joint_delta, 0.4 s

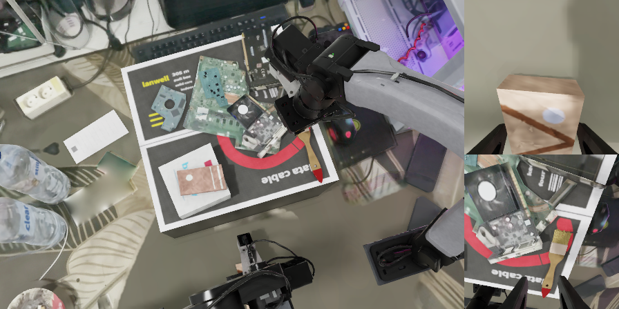R joints 28 103 78 -59 1 16, 306 -144 300, 8 4 -100, 20 -98 -3, 34. L joints -87 141 56 -8 0 -86, 22 20 20, 0 5 -100, -2 -100 -5, 75. Camera 81 56 1038, 25 -7 -97, -28 -96 0

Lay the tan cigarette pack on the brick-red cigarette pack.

R500500500500500500499 L500500500500500499488
